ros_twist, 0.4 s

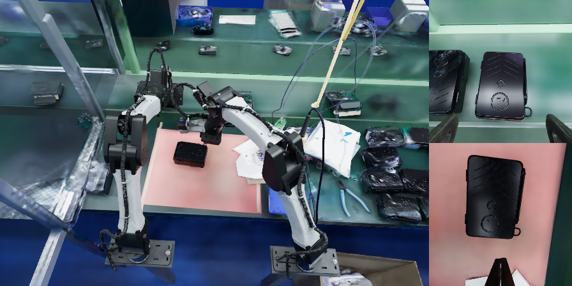R 361 71 117, 6 25 -97, 100 -1 6, 2. L 597 244 101, 76 1 -65, 0 -100 -2, 93. Camera -164 23 891, 56 2 -83, 5 -100 1

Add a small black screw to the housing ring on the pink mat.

right_twist: {linear: {x: 0.005, y: 0.004, z: 0.002}, angular: {x: 0.00, y: -0.01, z: -0.01}}
right_gripper: {position: 0.000}
left_twist: {linear: {x: 0.000, y: 0.000, z: 0.000}, angular: {x: 0.00, y: 0.00, z: 0.00}}
left_gripper: {position: 0.094}
